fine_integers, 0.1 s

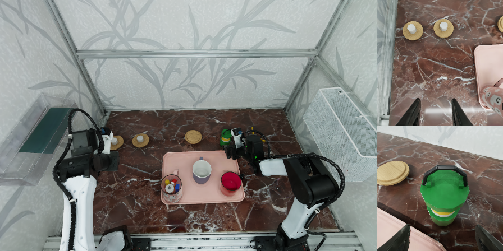R 442 -165 67, 79 36 -50, 42 -91 0, 79. L 260 345 241, 57 0 -82, 0 -100 0, 40. Camera -116 57 889, 64 -1 -77, -1 -100 0
44222,-16523,6664,-24945,-5487,-14363,7891,26012,34470,24113,29959,78,9422,3973

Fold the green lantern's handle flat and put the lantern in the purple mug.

44489,-16443,6655,-24947,-5487,-14359,7956,26016,34468,24139,29959,79,9409,4001
